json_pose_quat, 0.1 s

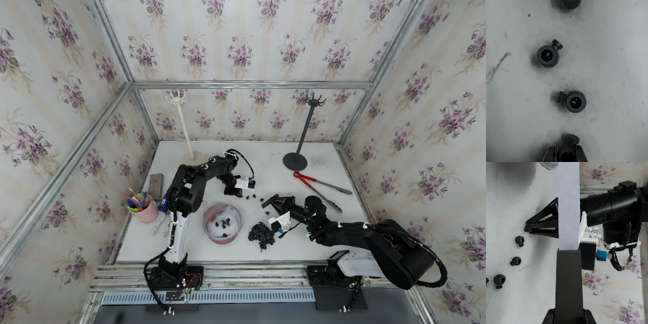R 261 -78 126, 59 77 -24, 16 17 97, 17. L 361 64 16, -9 -41 -91, -98 20 1, 14. Camera -159 62 874, 65 -1 -76, -1 -100 1
{"right": {"position": [0.261, -0.078, 0.126], "rotation": [0.191, 0.260, 0.742, 0.587], "gripper": 0.017}, "left": {"position": [0.361, 0.064, 0.016], "rotation": [0.170, 0.618, -0.756, 0.133], "gripper": 0.014}}

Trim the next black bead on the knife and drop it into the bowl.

{"right": {"rotation": [0.191, 0.261, 0.743, 0.587], "gripper": 0.000}, "left": {"position": [0.344, 0.057, 0.067], "rotation": [0.152, 0.692, -0.692, 0.137], "gripper": 0.010}}
